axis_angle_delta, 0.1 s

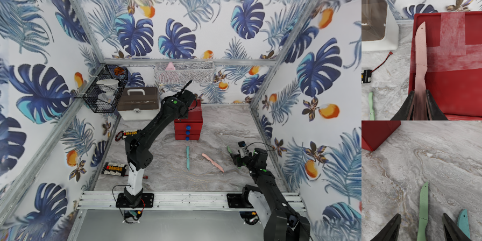R 253 -293 65, 76 25 -60, 34 -94 3, 57. L 423 71 253, 61 8 -79, 2 -100 -8, 18. Camera -127 56 862, 63 0 -77, 0 -100 0

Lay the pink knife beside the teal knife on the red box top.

right position: -0.9 -0.5 -1.3; rotation: 0.25 0.69 -0.68 4.5; gripper: 5.7
left position: 1.7 -0.9 0.5; rotation: -0.75 -0.63 -0.21 4.7; gripper: 0.0
